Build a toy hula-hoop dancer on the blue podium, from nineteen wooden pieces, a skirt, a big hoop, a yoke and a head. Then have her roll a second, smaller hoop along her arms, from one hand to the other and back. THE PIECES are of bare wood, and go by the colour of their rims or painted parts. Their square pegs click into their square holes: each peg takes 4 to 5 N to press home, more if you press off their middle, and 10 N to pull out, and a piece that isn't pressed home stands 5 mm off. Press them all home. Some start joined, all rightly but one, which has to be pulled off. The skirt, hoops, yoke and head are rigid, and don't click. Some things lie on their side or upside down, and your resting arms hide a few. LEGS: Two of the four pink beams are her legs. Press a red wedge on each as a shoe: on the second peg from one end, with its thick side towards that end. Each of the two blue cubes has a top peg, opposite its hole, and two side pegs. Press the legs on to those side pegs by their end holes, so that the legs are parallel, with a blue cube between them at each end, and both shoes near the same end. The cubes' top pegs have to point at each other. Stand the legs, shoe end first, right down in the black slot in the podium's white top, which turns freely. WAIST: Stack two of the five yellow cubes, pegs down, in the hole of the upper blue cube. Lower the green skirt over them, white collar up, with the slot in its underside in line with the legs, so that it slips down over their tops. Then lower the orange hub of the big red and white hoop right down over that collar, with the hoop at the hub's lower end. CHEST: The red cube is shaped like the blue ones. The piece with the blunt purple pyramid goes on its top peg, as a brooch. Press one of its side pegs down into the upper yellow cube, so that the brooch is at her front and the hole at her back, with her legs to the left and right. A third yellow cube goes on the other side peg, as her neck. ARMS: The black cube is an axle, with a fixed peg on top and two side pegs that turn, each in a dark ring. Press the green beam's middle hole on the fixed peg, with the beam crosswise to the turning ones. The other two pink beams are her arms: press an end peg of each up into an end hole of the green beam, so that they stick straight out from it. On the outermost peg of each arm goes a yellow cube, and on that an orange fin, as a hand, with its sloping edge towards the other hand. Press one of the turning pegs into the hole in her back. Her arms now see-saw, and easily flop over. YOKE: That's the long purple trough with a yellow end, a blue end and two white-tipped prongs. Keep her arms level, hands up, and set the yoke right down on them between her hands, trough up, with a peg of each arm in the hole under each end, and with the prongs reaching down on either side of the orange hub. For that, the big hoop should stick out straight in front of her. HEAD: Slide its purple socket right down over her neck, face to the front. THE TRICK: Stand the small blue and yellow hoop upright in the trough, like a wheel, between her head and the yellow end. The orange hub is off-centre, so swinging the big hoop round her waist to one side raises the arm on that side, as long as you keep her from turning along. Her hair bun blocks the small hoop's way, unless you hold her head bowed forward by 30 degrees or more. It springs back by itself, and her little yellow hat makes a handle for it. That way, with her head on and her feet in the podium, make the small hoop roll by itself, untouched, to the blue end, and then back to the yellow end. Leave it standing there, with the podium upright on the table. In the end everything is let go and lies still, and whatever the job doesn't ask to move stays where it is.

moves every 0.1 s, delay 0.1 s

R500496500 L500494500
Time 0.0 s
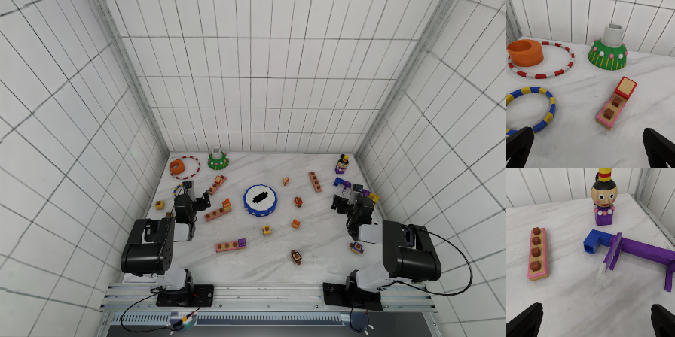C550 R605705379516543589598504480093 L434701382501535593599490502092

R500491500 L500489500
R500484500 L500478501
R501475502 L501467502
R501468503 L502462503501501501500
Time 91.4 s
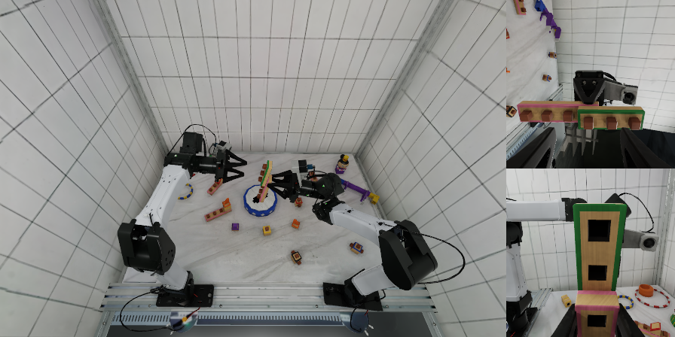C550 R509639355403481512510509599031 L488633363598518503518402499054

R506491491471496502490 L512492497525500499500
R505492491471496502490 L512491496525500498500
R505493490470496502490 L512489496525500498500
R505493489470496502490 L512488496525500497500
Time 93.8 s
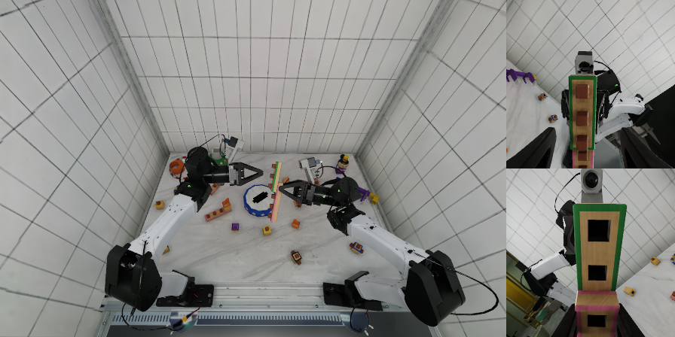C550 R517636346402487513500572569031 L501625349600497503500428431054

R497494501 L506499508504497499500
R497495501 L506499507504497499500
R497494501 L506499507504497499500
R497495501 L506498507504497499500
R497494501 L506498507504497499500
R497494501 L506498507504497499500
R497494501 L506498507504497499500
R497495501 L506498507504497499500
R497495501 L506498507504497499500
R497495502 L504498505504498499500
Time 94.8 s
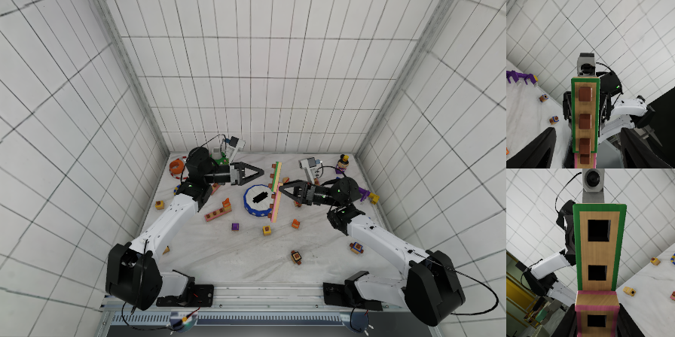C550 R517636346402487513500572569031 L502625350600497504501428430054

R498495502 L502496503503499499500
R498495502 L501496501503499499500
R498495502 L501496500
R497495502 L500497500
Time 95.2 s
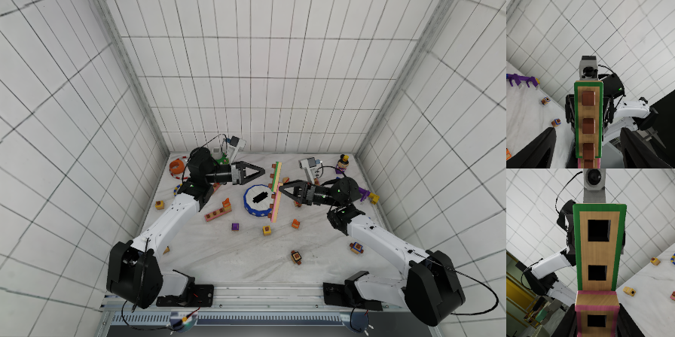C550 R517636346402487513500572569031 L503625351600496506502430429054

R497495502 L500497500
R498495502 L500498500
R498495502 L500498500
R498495502 L500498500
R498495502 L500498500
R498495502
R498495502
R498495501
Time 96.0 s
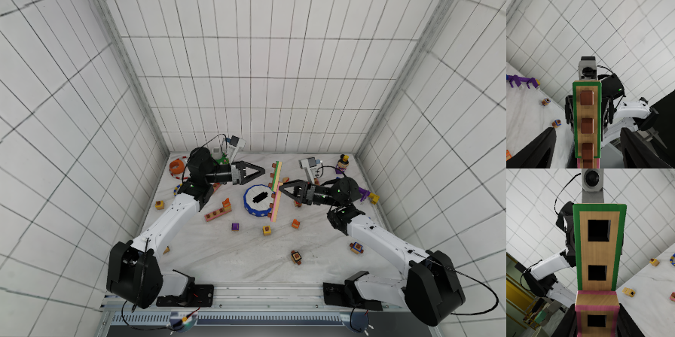C550 R517636346402487514500572569031 L503625351600496506501430428054

R498495500
R498496500
R498496500
R499496500
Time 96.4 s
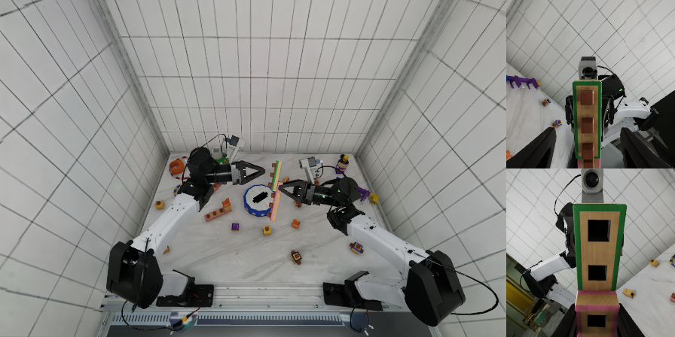C550 R516636346402486515500572569031 L503625352600496506502431428054

R499496500
R499496500
R499496500
R499496500
R499497500
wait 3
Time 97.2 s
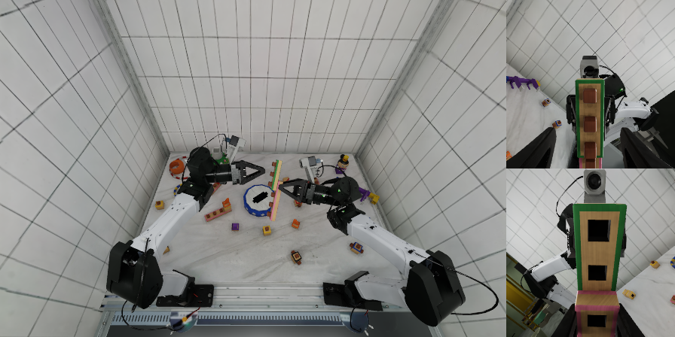C550 R516635346402486515500572570031 L503624352600496506502431428054

L509500500
L516500500499500501500
L515500500
L514503503
L512506505497499502500
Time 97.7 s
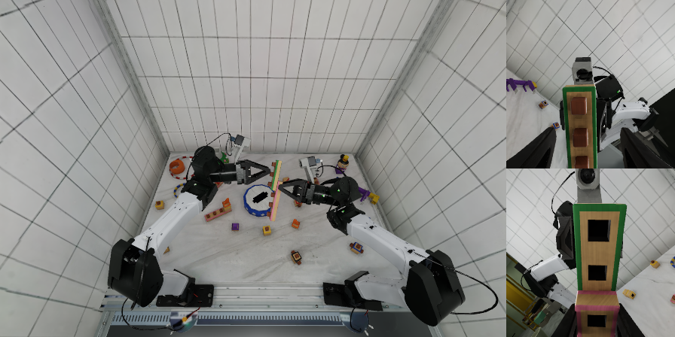C550 R516635346402486515500572570031 L507623350600495505500432427054

L513507505496499502500
L511507504496499502500
L509506503497499502500
L509505503497499501500
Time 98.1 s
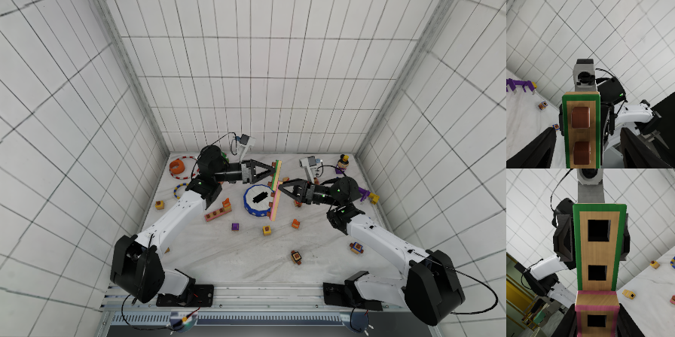C550 R516635346402486515500571570031 L511623351600496505501431427054

L509505503
L509506503
L506504503
L503503503
